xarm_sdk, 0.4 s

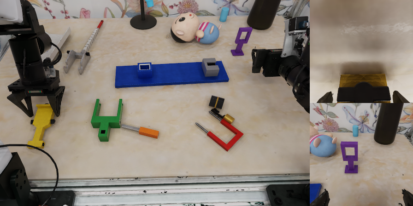R 378 -308 102, 96 -1 -26, 0 -100 3, 93. L 239 331 26, -41 0 -91, 0 -100 0, 71. Camera -111 36 481, 63 -1 -77, -2 -100 -1
right.set_servo_cartesian([378.3, -308.1, 102.3, 172.5, -74.5, 7.0])
right.set_gripper_position(850)
left.set_servo_cartesian([239.1, 330.7, 25.6, 180.0, 24.1, -0.2])
left.set_gripper_position(646)

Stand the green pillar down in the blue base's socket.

right.set_servo_cartesian([378.3, -308.1, 102.4, 172.5, -74.5, 7.0])
left.set_servo_cartesian([261.9, 321.4, 88.6, 180.1, 22.7, -0.6])
left.set_gripper_position(817)
